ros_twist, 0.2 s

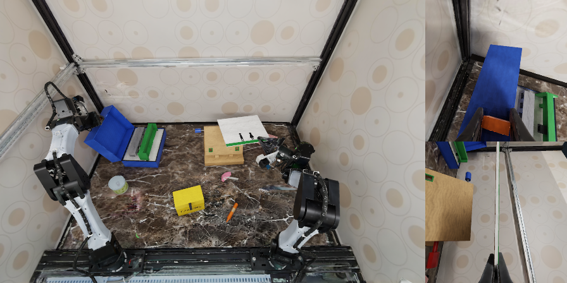R 413 -268 253, 64 77 5, 0 -7 100, 4. L 569 490 232, 79 -4 -61, 16 -95 28, 30. Camera -127 -55 897, 64 -1 -77, -1 -100 0

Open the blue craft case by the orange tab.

right_twist: {linear: {x: 0.000, y: 0.000, z: 0.000}, angular: {x: 0.00, y: 0.00, z: 0.00}}
right_gripper: {position: 0.000}
left_twist: {linear: {x: 0.000, y: 0.000, z: 0.000}, angular: {x: 0.01, y: 0.00, z: -0.01}}
left_gripper: {position: 0.031}
